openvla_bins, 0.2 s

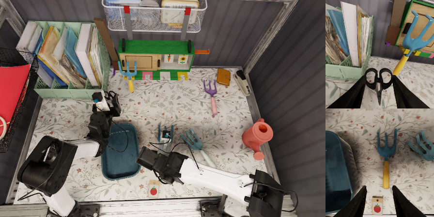R -7 200 801, -11 1 99, 99 13 11, 52. L -242 -52 870, -1 -83 56, 99 -8 -11, 57. Camera 908, 5 -46 -89

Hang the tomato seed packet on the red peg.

123 150 125 110 122 126 138 128 119 129 134 129 126 44
